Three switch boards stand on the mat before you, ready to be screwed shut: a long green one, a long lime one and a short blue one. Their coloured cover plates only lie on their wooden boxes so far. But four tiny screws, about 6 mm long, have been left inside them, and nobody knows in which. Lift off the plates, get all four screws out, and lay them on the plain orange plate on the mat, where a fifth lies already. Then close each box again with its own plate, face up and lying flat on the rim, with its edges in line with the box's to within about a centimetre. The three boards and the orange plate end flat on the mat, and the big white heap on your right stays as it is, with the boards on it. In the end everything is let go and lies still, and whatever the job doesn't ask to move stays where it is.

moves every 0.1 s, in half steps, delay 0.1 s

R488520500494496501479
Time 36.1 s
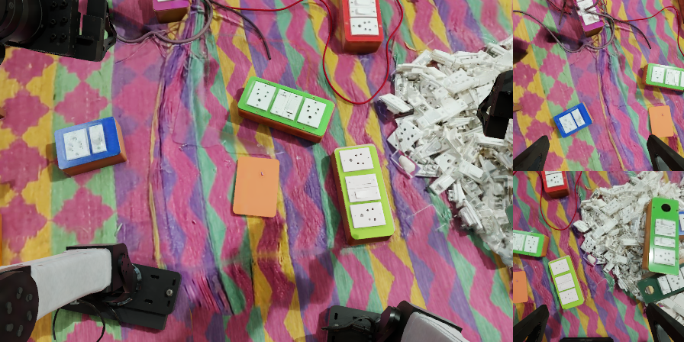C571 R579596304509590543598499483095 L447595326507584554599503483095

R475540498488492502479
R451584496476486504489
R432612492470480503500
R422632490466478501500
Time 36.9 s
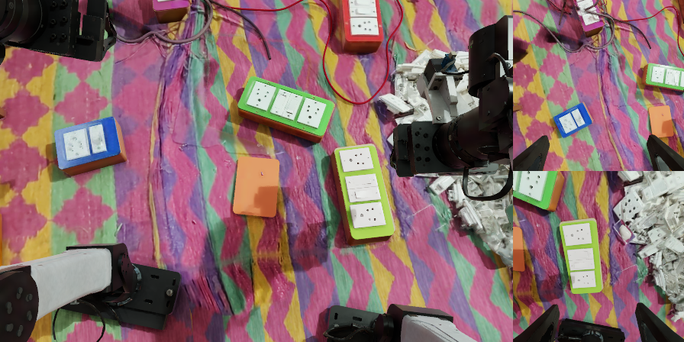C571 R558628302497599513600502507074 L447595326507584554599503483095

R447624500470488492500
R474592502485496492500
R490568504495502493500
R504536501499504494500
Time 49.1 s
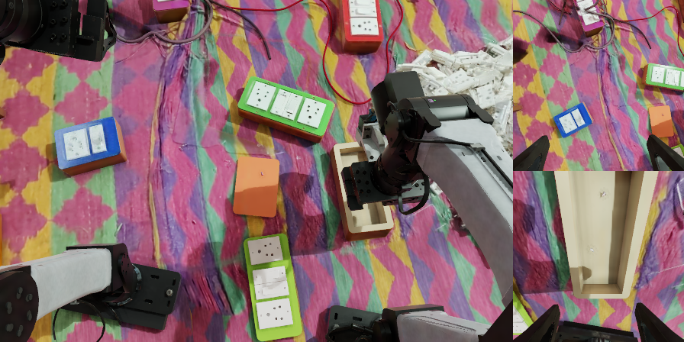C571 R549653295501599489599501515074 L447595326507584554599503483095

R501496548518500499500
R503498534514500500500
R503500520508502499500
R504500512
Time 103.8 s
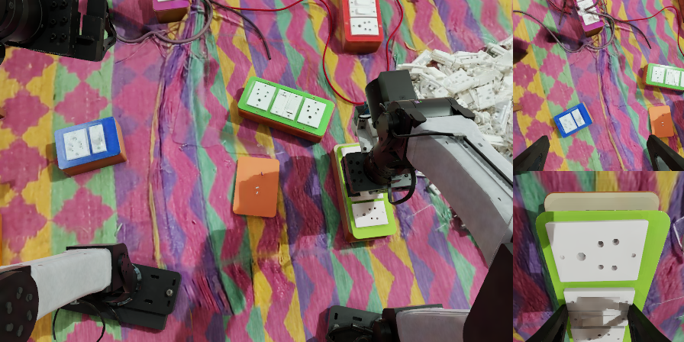C571 R548660303501600498599500514058 L447595326507584554599503483095

R498524502494500499500
R498522502494500499500
R498520500494500499500
R498518500
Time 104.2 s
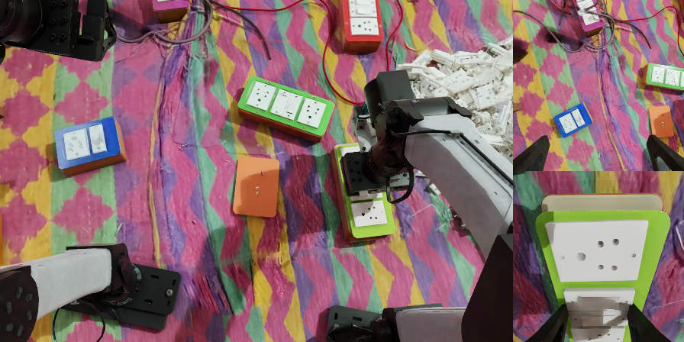C571 R548661303501600497599500514058 L447595326507584554599503483095

R498516502
R498516500
R498514500
R498508502
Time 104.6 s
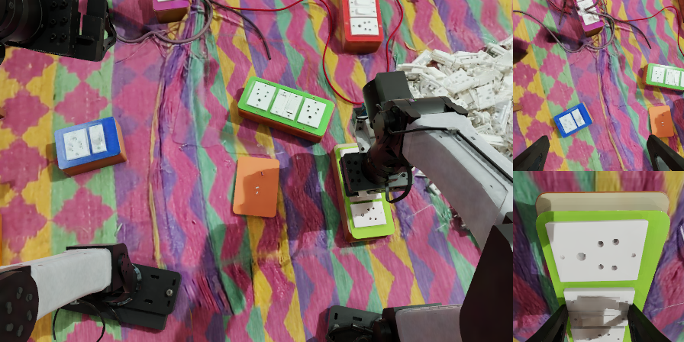C571 R548662303501600495599500514058 L447595326507584554599503483095

R500506502
R500504502
hold
hold
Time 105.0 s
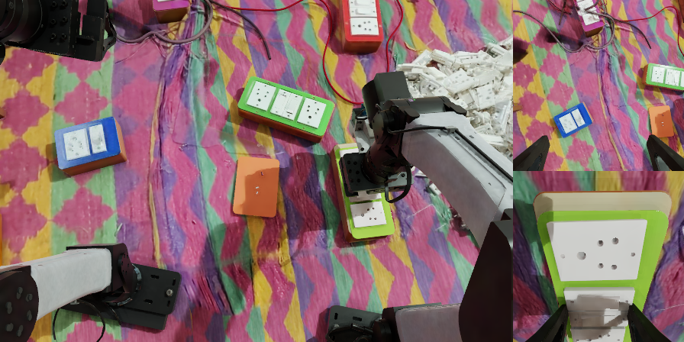C571 R548663303501600495599500514058 L447595326507584554599503483095

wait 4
R499500504502500500500
R499498506504500501500
R499498508
R499498508506500501500
R499498508
R499498508
R499498508
R499498508
R499498508
R499498508
R499498508
R499498508
R499498508
R497498509
R497498509
R499498508
R499498508
R499498508
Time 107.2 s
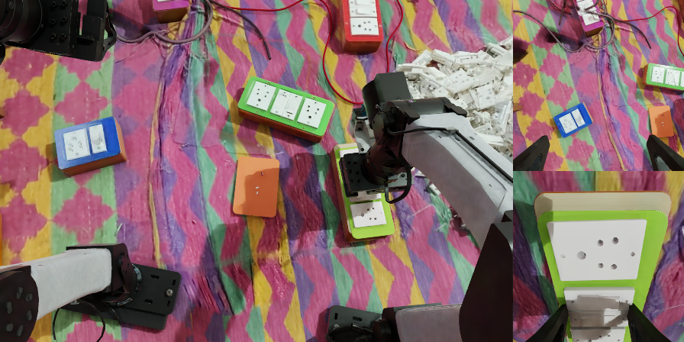C571 R548663303501600495599500514058 L447595326507584554599503483095

R499494508
R499492504504500499500
R499492496
R500492490
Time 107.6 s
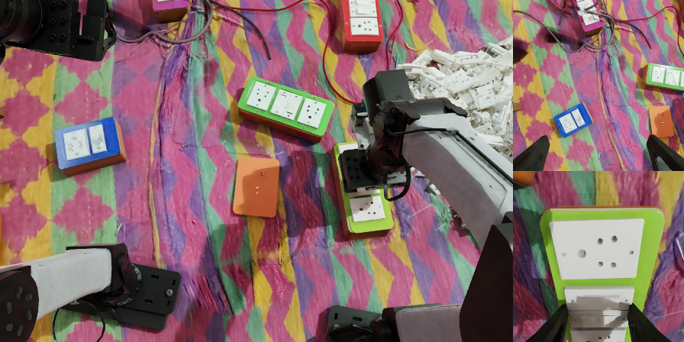C571 R548662306500600500599500514058 L447595326507584554599503483095

R502492486
R501492482494502499500
R503492481492502499500
R503494481492502499500
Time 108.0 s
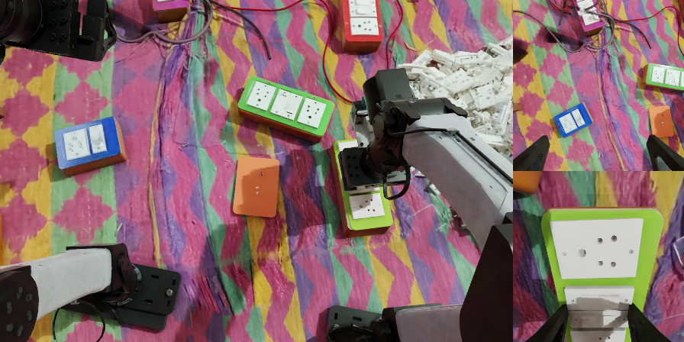C571 R548662307500600502599500514058 L447595326507584554599503483095

R503494479492502499500
R503494479492500499500
R501494482492500499500
R501498482492502499500
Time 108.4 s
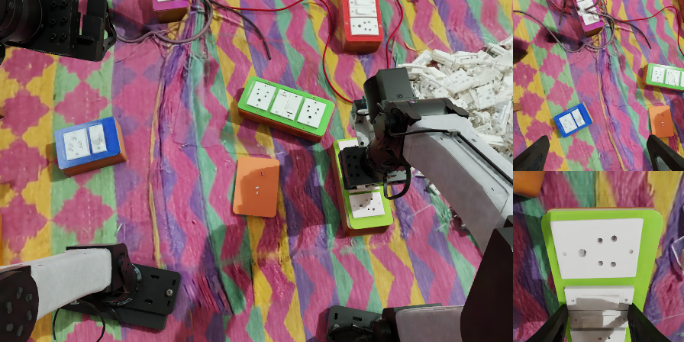C571 R548662307500600503599500514058 L447595326507584554599503483095

R501500482492502499500
R502498488494500499500
R501498492
hold
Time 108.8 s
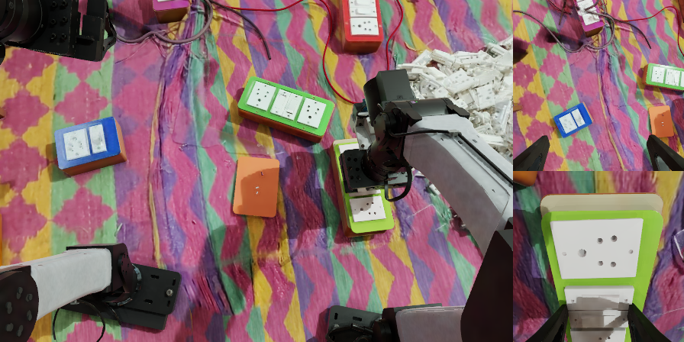C571 R548662305500600500599500513058 L447595326507584554599503483095

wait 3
R501498504
R499498506
R499498508502500500500
R500500510
R500502510
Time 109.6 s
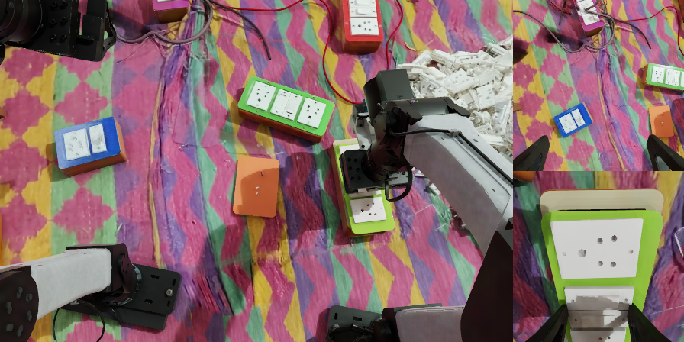C571 R548661305500600499599500513058 L447595326507584554599503483095

R500502512504500499500
R500502510
R500502510
R500502510
R500502510
R500502510
R500502510
R500502510
R499502508
R499502506
R501502504
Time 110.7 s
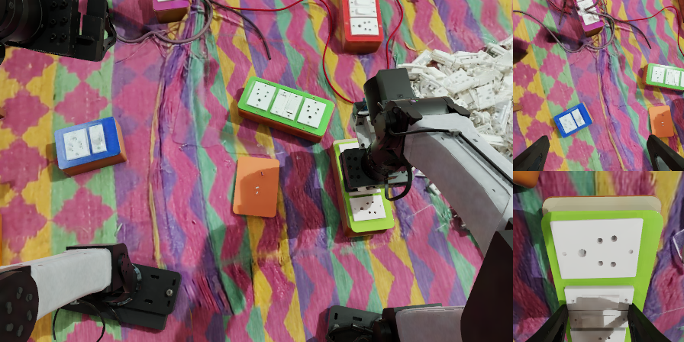C571 R548661305500600501599500513058 L447595326507584554599503483095

hold
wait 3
R500504500
R500508500
R500510500
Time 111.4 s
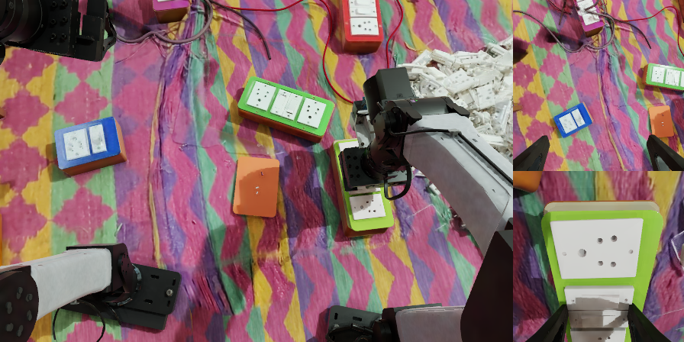C571 R548661306501600501599499513058 L447595326507584554599503483095

R500510500496500501500
R500508498
R499506496
R499502496
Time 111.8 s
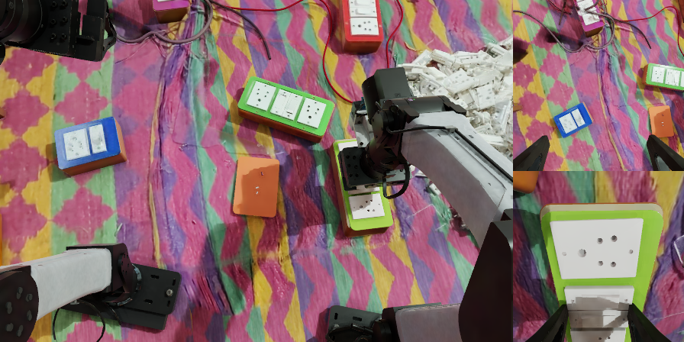C571 R548662306501600501599499513058 L447595326507584554599503483095

R501502496
R501502496
R499502496
R499502496
R499502496
R499502496
R499502496
R499502496
hold
R499502496
R499498496500500500517
R499496496500500500517
R499496496500500500511
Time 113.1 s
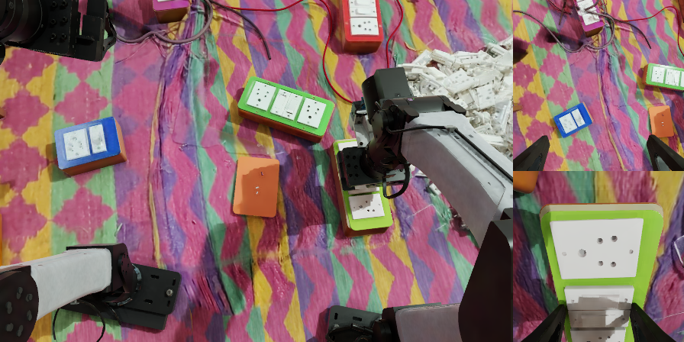C571 R548662306501600500599499513068 L447595326507584554599503483095

R499494496
R499474496
R499452496
R483424519502484500500
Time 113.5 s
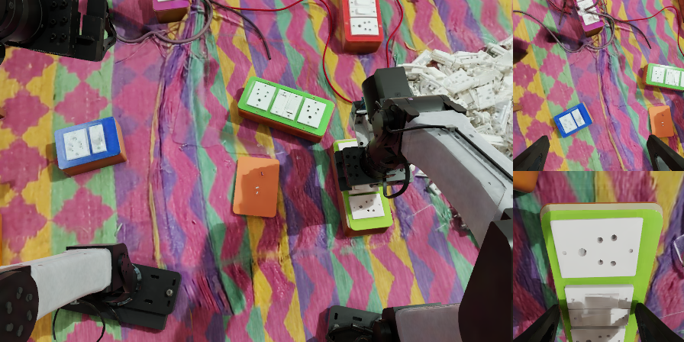C571 R548662306501600500599499513074 L447595326507584554599503483095

R465406536504466501500
R437426562507438503500
R420462573502418502500
R411496577498406500500
